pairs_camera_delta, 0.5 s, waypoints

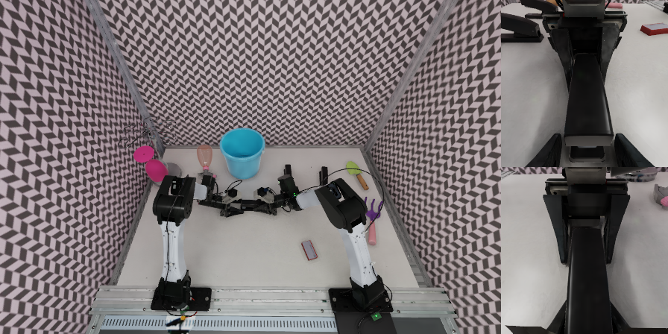R 24 181 982, -90 28 34, 0 -77 64, 31. L -41 182 982, 93 25 27, -2 76 -65, 51. Camera 885, -2 -64 -77

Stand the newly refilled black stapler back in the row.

R: position x=+10 y=-26 z=-31 rotation rx=+0.1 ry=+0.7 rz=+0.1 grip=-12 | L: position x=-28 y=-8 z=-10 rotation rx=-0.1 ry=+0.3 rz=-0.7 grip=+1
